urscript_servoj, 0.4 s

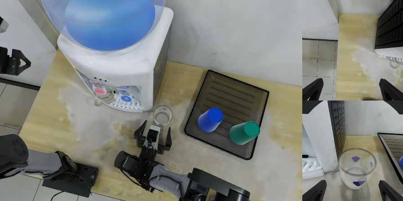R joints 79 121 58 6 78 56, 228 30 57, 98 -8 -18, -8 -100 3, 91. L joints 41 91 110 -88 18 36, 272 485 296, 44 -1 -90, 3 -100 2, 92. Camera 58 14 806, 34 8 -94, 22 -97 0
servoj([1.3849, 2.1118, 1.0165, 0.1001, 1.3695, 0.9717]) # right
rq_move(3) # right
servoj([0.7211, 1.5816, 1.9175, -1.5443, 0.3125, 0.6338]) # left
rq_move(0) # left

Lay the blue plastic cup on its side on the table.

servoj([1.4267, 1.9033, 0.9797, -0.2345, 1.2880, 0.9467]) # right
rq_move(0) # right
